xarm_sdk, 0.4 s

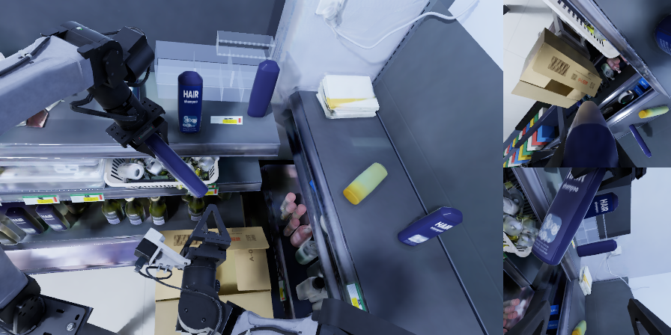R 222 35 169, 98 20 -1, 5 -19 98, 77. L 342 181 186, 9 -41 -91, 86 -43 27, 34. Camera -1 2 698, 58 -4 -82, 21 -96 20
right.set_servo_cartesian([222.2, 35.3, 168.9, 90.8, -11.4, 101.4])
right.set_gripper_position(712)
left.set_servo_cartesian([342.4, 180.8, 186.2, 163.2, 18.1, 58.0])
left.set_gripper_position(314)

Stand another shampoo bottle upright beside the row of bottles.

right.set_servo_cartesian([221.4, 26.3, 164.2, 91.1, -9.9, 99.9])
left.set_servo_cartesian([326.5, 108.3, 178.5, 169.4, 39.8, 69.6])
left.set_gripper_position(0)
